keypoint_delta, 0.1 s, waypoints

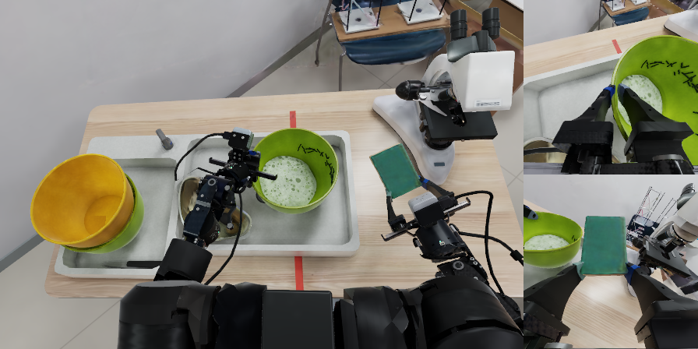R 226 660 278, -26 21 94, 90 -30 31, 55. L -83 735 406, 34 60 73, 93 -8 -37, 5. Camera 864, -8 90 43, 100 9 0

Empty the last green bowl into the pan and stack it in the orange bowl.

R499500500539488513464512487 L500484499497501502505500499
